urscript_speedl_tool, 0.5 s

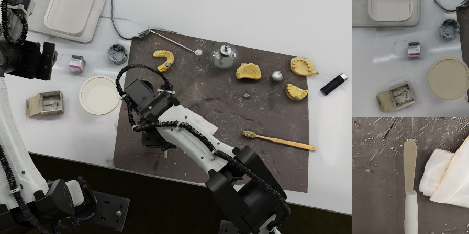R -24 1063 206, 2 100 -2, 100 -2 -3, 7. L -283 791 328, 11 88 46, 97 0 -24, 94. Camera 1101, 0 97 24, 100 0 0

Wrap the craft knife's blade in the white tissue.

speedl(in_tool([0.010, 0.110, -0.037, 0.00, -0.01, -1.14]), a=5) # right
rq_move(249) # right
speedl(in_tool([0.000, 0.000, 0.000, 0.00, 0.00, 0.00]), a=5) # left
rq_move(0) # left
